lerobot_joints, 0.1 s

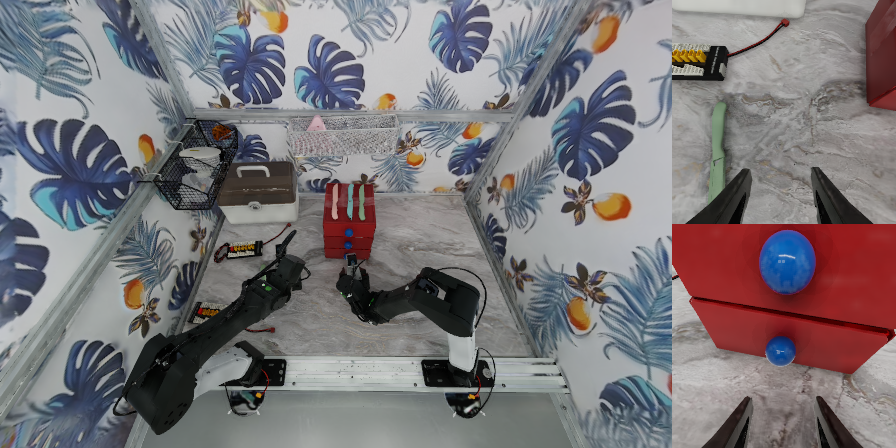R joints 60 113 46 33 47 22, 327 2 44, 92 11 -38, 15 -99 7, 46. L joints -32 63 33 -23 -27 -31, 277 222 103, 70 10 -70, 15 -99 0, 49. Camera -127 56 862, 63 0 -77, 0 -100 0
{"right_j1.pos": 59.6, "right_j2.pos": 113.1, "right_j3.pos": 46.1, "right_j4.pos": 33.1, "right_j5.pos": 47.0, "right_j6.pos": 22.2, "right_grip.pos": 49, "left_j1.pos": -31.8, "left_j2.pos": 62.6, "left_j3.pos": 33.3, "left_j4.pos": -22.9, "left_j5.pos": -26.8, "left_j6.pos": -31.2, "left_grip.pos": 53}

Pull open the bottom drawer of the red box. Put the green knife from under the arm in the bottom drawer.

{"right_j1.pos": 57.6, "right_j2.pos": 116.9, "right_j3.pos": 50.5, "right_j4.pos": 38.4, "right_j5.pos": 48.0, "right_j6.pos": 21.1, "right_grip.pos": 50, "left_j1.pos": -22.5, "left_j2.pos": 59.7, "left_j3.pos": 32.2, "left_j4.pos": -29.7, "left_j5.pos": -18.9, "left_j6.pos": -27.3, "left_grip.pos": 54}
